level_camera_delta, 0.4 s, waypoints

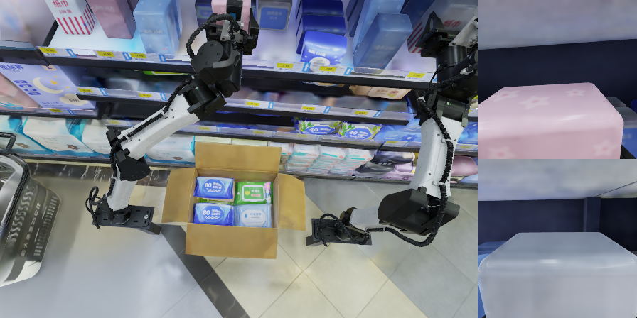R 515 426 558, 9 -23 97, 100 2 -9, 73. L -5 422 562, 7 -24 97, 100 6 -5, 74. Camera 966, 1 92 39, 100 -2 0

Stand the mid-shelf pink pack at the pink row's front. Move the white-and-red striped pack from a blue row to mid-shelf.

R480460410508498498490 L470480480503501501489
